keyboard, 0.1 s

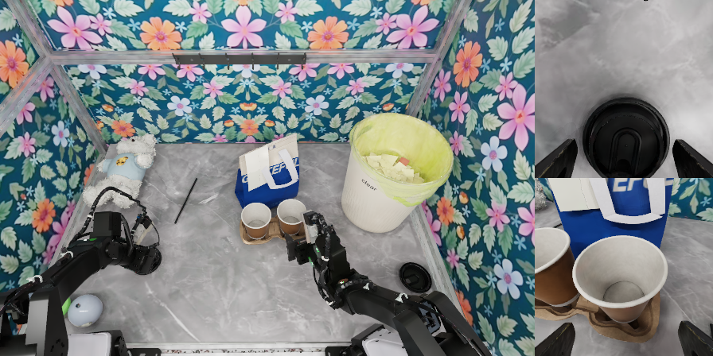R 102 794 430, -34 39 85, 93 2 36, 90. L -368 861 387, 13 91 38, 95 0 -32, 86. Camera 895, 0 78 62, 100 0 0

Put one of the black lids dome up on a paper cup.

R> d13 f2 s8 k2 e1 L> f2 x1
